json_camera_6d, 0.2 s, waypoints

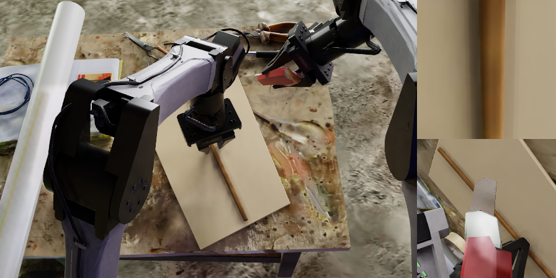R 119 -115 754, -69 37 62, 64 72 28, 31. L 7 12 809, 7 52 85, 93 -33 13, 25. Camera 720, -8 -51 -86
{"right": {"position": [0.119, -0.115, 0.754], "rotation": [0.336, -0.587, 0.736, 0.637, 0.717, 0.282], "gripper": 0.031}, "left": {"position": [0.007, 0.012, 0.809], "rotation": [-0.349, -0.790, 0.505, 0.935, -0.331, 0.128], "gripper": 0.025}}

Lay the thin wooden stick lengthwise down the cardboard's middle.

{"right": {"position": [0.106, -0.115, 0.760], "rotation": [0.391, -0.455, 0.800, 0.574, 0.800, 0.175], "gripper": 0.000}, "left": {"position": [0.004, 0.008, 0.792], "rotation": [-0.339, -0.780, 0.527, 0.938, -0.321, 0.129], "gripper": 0.026}}
